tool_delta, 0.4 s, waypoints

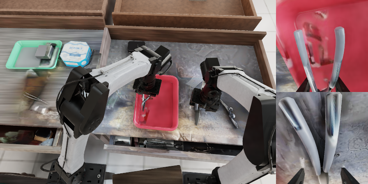R 244 692 270, 0 100 -2, 94 -1 -33, 57. L 21 667 323, 1 100 1, 96 0 -27, 39. Camera 704, -3 90 45, 100 3 0

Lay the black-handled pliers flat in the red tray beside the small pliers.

R506497511501503500499 L497499521501499500487
